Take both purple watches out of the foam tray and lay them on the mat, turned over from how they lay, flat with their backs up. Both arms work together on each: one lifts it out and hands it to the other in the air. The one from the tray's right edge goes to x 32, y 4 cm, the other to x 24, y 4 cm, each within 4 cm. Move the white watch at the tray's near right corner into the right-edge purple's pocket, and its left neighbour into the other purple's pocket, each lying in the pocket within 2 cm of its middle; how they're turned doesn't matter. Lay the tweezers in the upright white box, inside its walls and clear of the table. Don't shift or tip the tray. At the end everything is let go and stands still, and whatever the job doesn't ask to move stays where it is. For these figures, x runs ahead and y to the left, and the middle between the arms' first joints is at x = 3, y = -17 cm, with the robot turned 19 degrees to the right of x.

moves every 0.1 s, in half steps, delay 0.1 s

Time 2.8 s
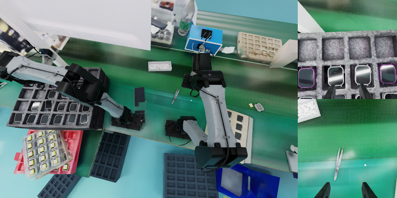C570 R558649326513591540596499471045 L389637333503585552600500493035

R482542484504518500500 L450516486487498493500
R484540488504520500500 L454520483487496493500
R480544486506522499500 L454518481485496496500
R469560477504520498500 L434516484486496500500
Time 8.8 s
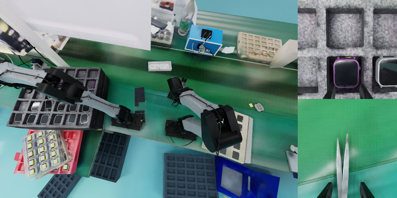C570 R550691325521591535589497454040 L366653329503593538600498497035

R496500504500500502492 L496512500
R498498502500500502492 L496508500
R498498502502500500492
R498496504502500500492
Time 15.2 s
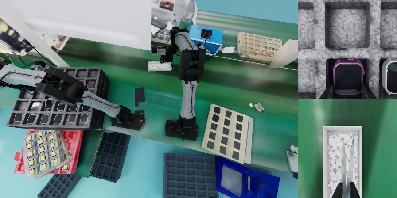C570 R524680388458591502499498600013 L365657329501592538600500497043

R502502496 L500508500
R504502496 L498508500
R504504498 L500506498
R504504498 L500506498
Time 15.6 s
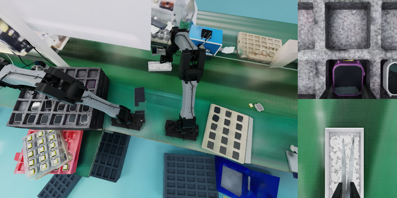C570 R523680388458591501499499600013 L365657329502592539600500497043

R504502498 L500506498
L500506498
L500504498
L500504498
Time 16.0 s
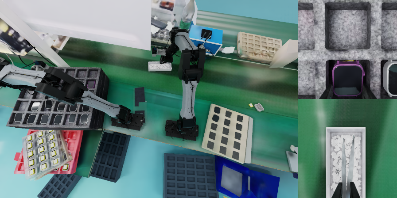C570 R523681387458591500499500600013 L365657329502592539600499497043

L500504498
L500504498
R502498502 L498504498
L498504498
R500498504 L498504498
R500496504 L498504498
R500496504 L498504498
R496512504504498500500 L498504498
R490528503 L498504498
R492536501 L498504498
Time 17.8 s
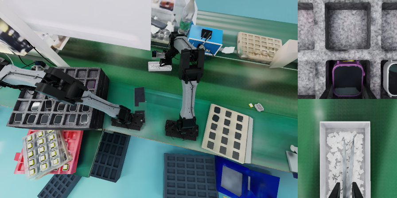C570 R523687387458591502500498600024 L365657329502592539600499497043

R494514501 L498504498
R496510500 L498504498
R498502502 L498504498
L498504498
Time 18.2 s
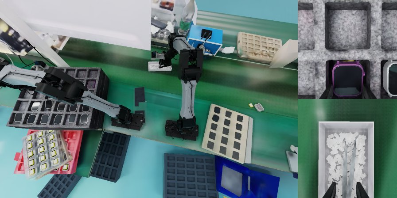C570 R522689387458591500499499600030 L365657329502592539600499497043

L498504498
L498504498
R502504496 L498504498
R502494496 L498504498
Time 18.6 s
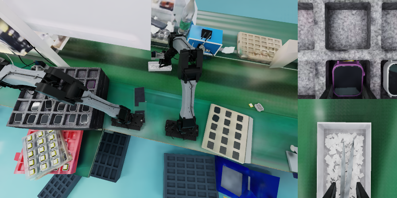C570 R522689387458591501498498600030 L365657329502592539600499497043

R500484498 L498504498
R500476498 L498504498
R500470500 L498504498
R500472500 L498504498
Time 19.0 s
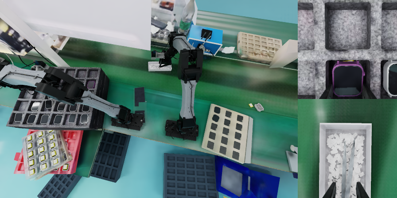C570 R522688387459591500498499600030 L365657329502592539600499497043

R500470498 L498504498
R500468500 L498504498
R500468500 L498504498
R500468500 L498504498
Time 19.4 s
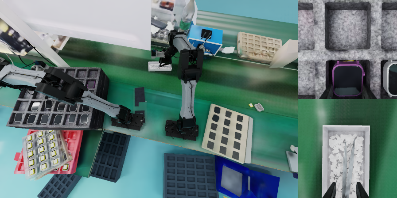C570 R523685387459591499498500600030 L365658329502592539600499497043

R500474500 L498504498
R500478500 L498504498
R500480500 L498504498
R498480502 L498504498
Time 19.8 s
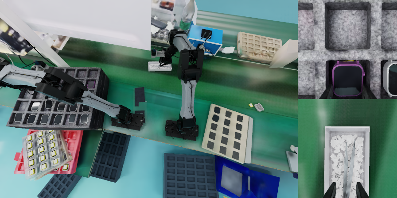C570 R523684387459591498498501600030 L365658329502592539600499497043

R498480504 L498504498
R498480504 L498504498
R498480504 L498504498
R500480504 L498504500
R498482504 L498504498
R498482504 L498504498
R500488502 L498504498
R500494502 L498504498
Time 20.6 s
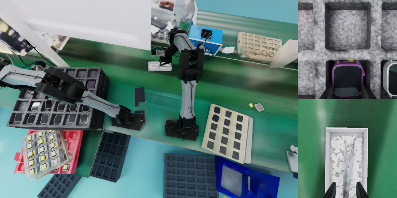C570 R523682387459591500498500600030 L365658329502592539600499497043

L498504498
L498504498
L498504498
R500504500 L498504498
L498504498
L500504498
L498504498
L498504498
L500504498
L498504498
L500504498
L500504498
L500504498
R500484498 L500504498
R500464498496504500500 L500504498
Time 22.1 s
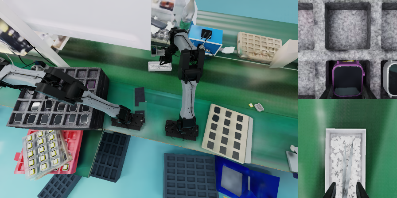C570 R522681387458591500498499600030 L365658329502592539600499497043

R497456494488512503500 L500504498
R496460486477520507500 L500504498
R493478477463528510500 L500504498
R492496469453534513500 L500504498
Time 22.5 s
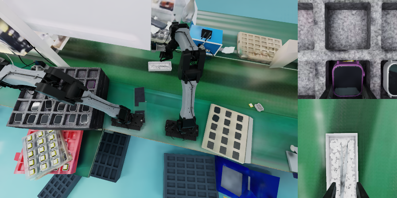C570 R522672389458591502502499600030 L365658329502592539600499497043

R490510463445538514500 L500504498498500498495
R489510461441540515500 L500504498498500498495
R490502465448542516500 L498504496498500500492
R492496469452544518500 L500504496498500500495
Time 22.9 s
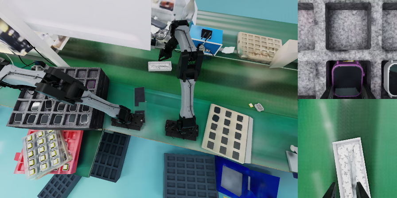C570 R520670387453588494515515598030 L365658329502592539600499497041

R492494467454544519500 L500496498498500500495
R491494473458542521500 L500490498498500500506
R489492473458542521500 L500472498
R487484475460542521500 L500454496
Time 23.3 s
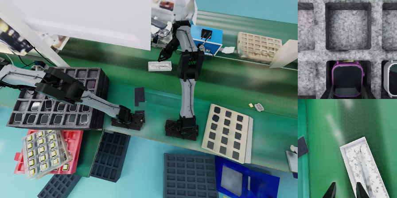C570 R520670384445582487533536587030 L365658329503592538600498497041

R488474479460542521500 L500438496
R488466481462542522500 L502422498501500506500
R488460481462542522500 L530418503507502505500
R488462479460542523500 L561424505510504501500
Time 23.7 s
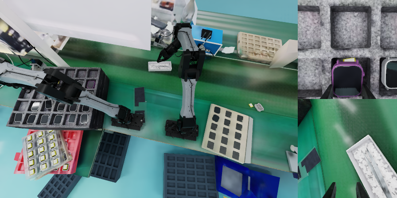C570 R518669381436575484545554571030 L363653329503593537600498497041

R488462483464538520540 L597438505513508490500
R488466487468534518540 L610430509517508490500
R491468489470530518523 L612424513519510492500
R493472491478522515500 L586432516520508498500
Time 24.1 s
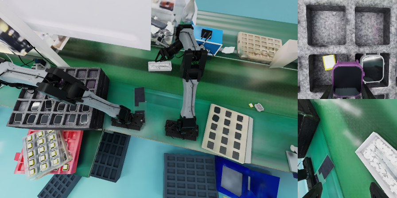C570 R517666379429568483552567553070 L374652328510592537599490496041

R495474493481520512500 L587438520520510498500
R497476490481516512500 L595444519522510495500
R497476490481516512500 L607442520524512495500
R497478492485514510500 L585440520522510499500
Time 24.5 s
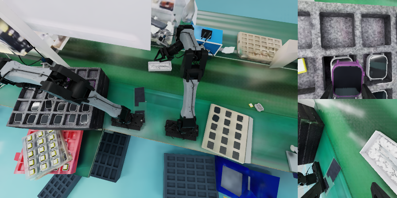C570 R516665379425564483553573543072 L386650328518590540598483492041

R499480490485514510500 L583438523522510501500
R499480490485514510500 L589444522524510499500
R499478490485514510500 L607448520524512497500
R499478494489512509500 L587446518524510501500
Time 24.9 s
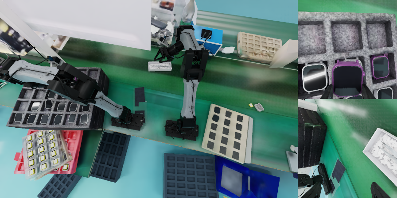C570 R516665378423561483553577535072 L398648329524587543597480487041

R497478492487514510500 L585444518525510503500
R497478492485514510500 L591448520526510501500
R499478492483516510500 L605452520526512499500
R500478496487514510500 L585452518524510501500
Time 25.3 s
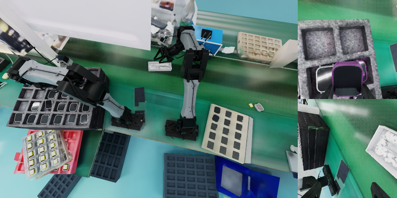C570 R516664377421559483553580527072 L410646330528584546596478482041

R499478494487514510500 L583452521526510501500
R499478494485514510500 L591458522526510497500
R499476492485514512500 L607462524527512493500
R499478494487512510500 L585460522526510497500
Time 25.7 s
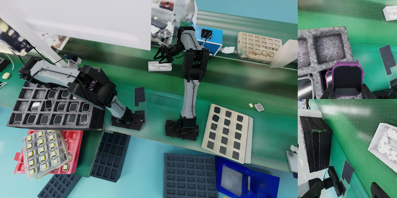C570 R515663377419556483553582520072 L422644332533580550594476476041

R499478492483516510500 L574464528523508491500
R497476492477518511500 L570472532520508484500
R497474490473522513500 L581480537519508474500
R497472492471522513500 L585480538519508470500
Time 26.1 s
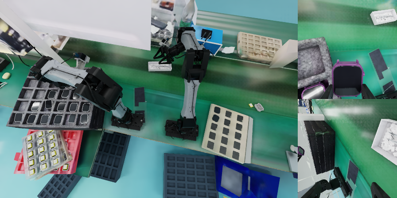C570 R515662376417553483552585509072 L432644335541576551591472468041

R499474490469524514500 L585478538514504464500
R497472494469524514500 L583478541512502460500
R497472492469524512500 L581480541507500457500
R498472496471524511500 L579482541505500453500
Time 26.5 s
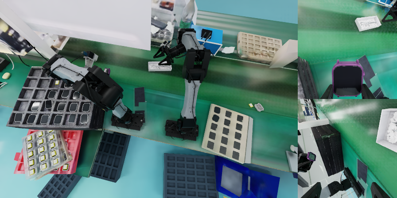C570 R514661375413547483549587491072 L443646340556567549583459462041

R495470494467530514500 L577482541505498455500
R495468494464534516500 L575482542507498459500
R495466494462540517500 L575480542508496463500
R494464499464542516500 L572480544508496463500
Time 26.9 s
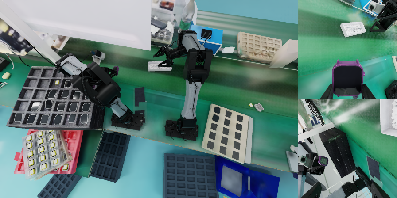C570 R514659372410541486544585469072 L455649345570556544572442461041

R494466503468538516500 L576482548510496465500
R495468511474534515500 L578484549514498466500
R497474512478532515500 L582484551516498468500
R499482510483524512500 L557476544517496474500
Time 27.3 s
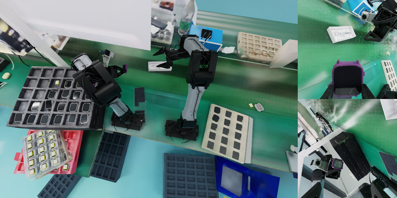C570 R512655370407536496533579448072 L467653351579546541561432459041

R499480508483522512500 L556472546519494476500
R499478510483522514500 L560470549523496475500
R498478502480524514500 L574474552523498471500
R498478504485520512500 L560464545523500475500
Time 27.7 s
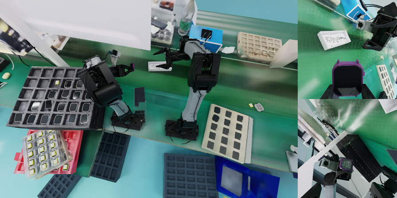C570 R512654369406533502524572435072 L478657356583538540554427458041

R499476508489520511500 L550458549525498475500
R499476508489520511500 L546454551525500475500
R500482504487518512500 L549456545526502477500
R501480506491516509500 L547450541526506479500
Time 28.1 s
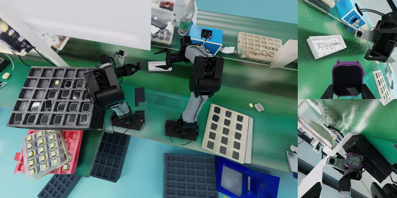C570 R512653369405531509515566426072 L487660361586529542547422458041

R501480508495512509500 L537446538528504483500
R500484504497510508500 L526446529526504485500
R502486504499508506500 L523452522523506487500
R502488500499506506500 L520454516521506490500
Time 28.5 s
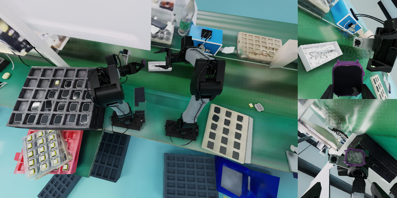C570 R512652369405530513508561421072 L493660366587522543542421456041

R500488500501506506500 L521456512521508492500
R500490498500506504500 L523460507519508492500
R500490498502506504500 L521462506519508492500
R500488500502504504500 L521462506519508494500
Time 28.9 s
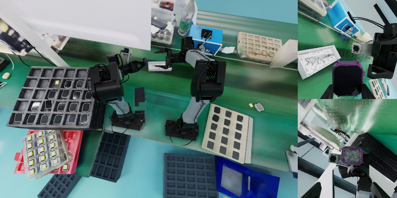C570 R512651369405529515505558419072 L495660368588518543538420454041

R500492500504504504500 L517462504520508496500
R500494500 L512460503520506498500
R500494498506502501500 L508462499520506498500
R500494498506500501500 L506464497518506498500
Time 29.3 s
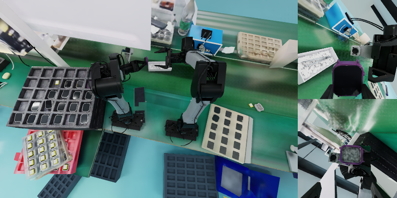C570 R512651369405528516503557418072 L497659370589515543536420453041

R500494500506500501500 L507468495516506498500
L507468493514506498500
L507470493514506500500
L505476493510504501500
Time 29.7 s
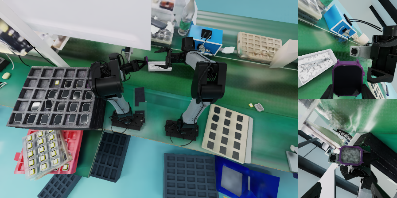C570 R512650369405527517502559419072 L497658370590513543535421450041

L504480496508502501500
L500490498
hold
hold
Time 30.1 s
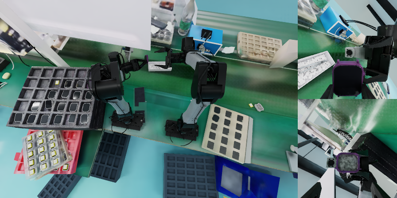C570 R512650369405527517502559420072 L498655369590511542534423446041

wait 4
R488504501
R478510503
R462516506500498500500
R457516513
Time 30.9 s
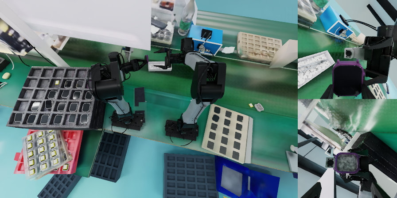C570 R510651368405526516503559419072 L498655369590511541534423447041

R460516519502498498500
R472520521
R478526523500504496500
R483532524497506494500
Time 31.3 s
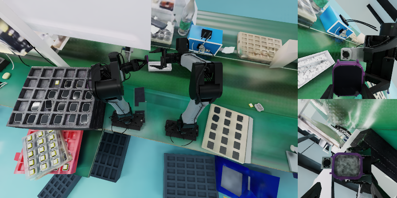C570 R503650368404524513505560420072 L498655369590512541534423447041

R482534522497506494500
R482538520495506494500
R486536518495506494500
R486536518495506494500
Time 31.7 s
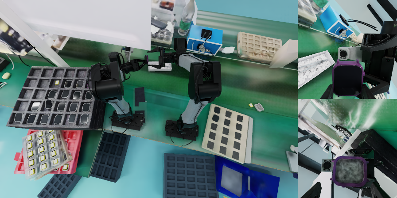C570 R501650369404524513504561421072 L498655369590512541534423447041

R486534518495506494500
R490534517495506494500
R494534517495504494500
R498534516495506494500
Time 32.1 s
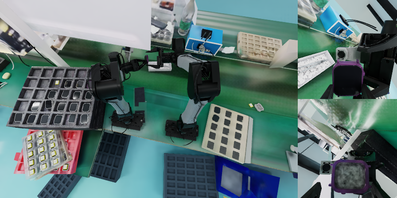C570 R499650370404524513504561421072 L498655369590512541534423447041

R500532516495506494500
R500530514497504494495
R500530514497504494495
R499526512498504496492
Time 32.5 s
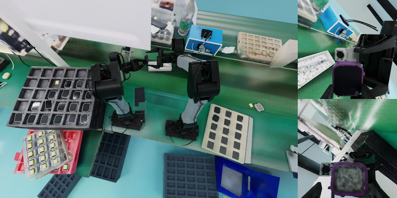C570 R499652370404525514504560420069 L498655369590512542535423447041

R499514510500502496492
R499502506502502498492
R498498502502500500492
R498496502502500500492
